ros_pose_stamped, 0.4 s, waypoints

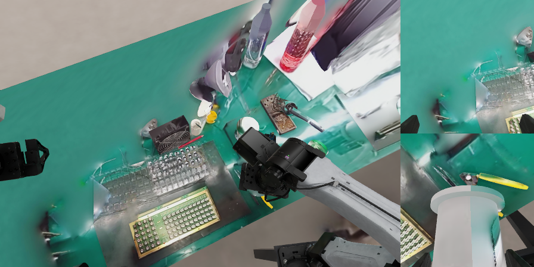R 196 -164 140, 6 0 -100, -30 -95 -2, 71. L 271 360 320, 48 1 -88, 3 -100 1, 94. Camera 56 9 817, 41 -4 -91, -11 -99 0
right_pose: {position: {x: 0.1964, y: -0.1642, z: 0.1404}, orientation: {x: -0.988, y: 0.151, z: -0.032, w: 0.005}}
right_gripper: {position: 0.0710}
left_pose: {position: {x: 0.2713, y: 0.3598, z: 0.3203}, orientation: {x: -0.969, y: -0.015, z: -0.248, w: 0.001}}
left_gripper: {position: 0.0942}

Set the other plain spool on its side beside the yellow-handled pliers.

right_pose: {position: {x: 0.2539, y: -0.1813, z: 0.1391}, orientation: {x: -0.956, y: 0.166, z: -0.241, w: 0.005}}
right_gripper: {position: 0.0302}
left_gripper: {position: 0.0946}
